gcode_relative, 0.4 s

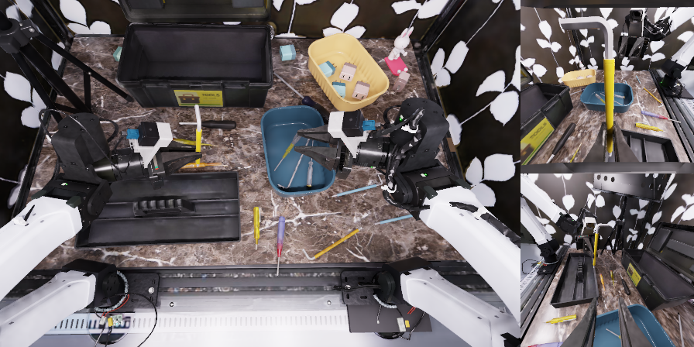R 250 -96 238, 22 97 -14, 97 -20 15, 28. L 248 112 196, 29 -94 -18, -96 -28 -7, 9. Camera 0 0 700, 38 -3 -93, -1 -100 3

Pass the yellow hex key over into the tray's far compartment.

T1 G91 G1 X-3.7 Y-42.9 Z-25.0 A-8.9 B-2.4 C-4.7 S25.1
T2 G91 G1 X-8.0 Y45.1 Z-16.3 A10.3 B0.6 C5.8 S0.0
